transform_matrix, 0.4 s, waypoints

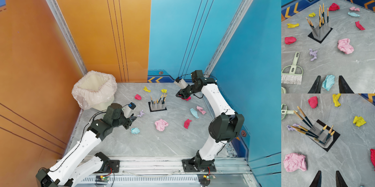R 412 -212 219, 35 46 -82, 70 -70 -9, 24. L 231 107 231, 52 -62 -59, -76 -65 0, 29. Camera -121 64 867, 65 0 -76, -1 -100 -1
right matrix: 0.619 0.704 0.347 0.412 0.545 -0.704 0.457 -0.212 0.566 -0.094 -0.819 0.219; gripper: 0.024
left matrix: 0.384 -0.763 0.521 0.231 -0.447 -0.647 -0.618 0.107 0.808 0.004 -0.589 0.231; gripper: 0.029

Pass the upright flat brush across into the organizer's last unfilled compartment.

right matrix: 0.615 0.711 0.340 0.410 0.553 -0.697 0.458 -0.212 0.562 -0.094 -0.822 0.221
left matrix: 0.382 -0.763 0.522 0.230 -0.447 -0.647 -0.618 0.107 0.809 0.003 -0.588 0.230; gripper: 0.030
